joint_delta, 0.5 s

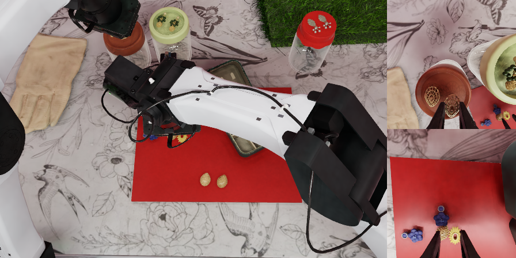R joints 57 133 109 -56 15 53, 300 81 43, 30 0 -95, 6 -100 2, 26. L joints -16 118 107 -61 1 7, 453 181 141, 28 -9 -96, -37 -93 -2, 18. Camera -1 4 720, 39 6 -92, 2 -100 -6

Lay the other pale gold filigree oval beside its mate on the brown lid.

R504514525521516520501 L504506504500515501498
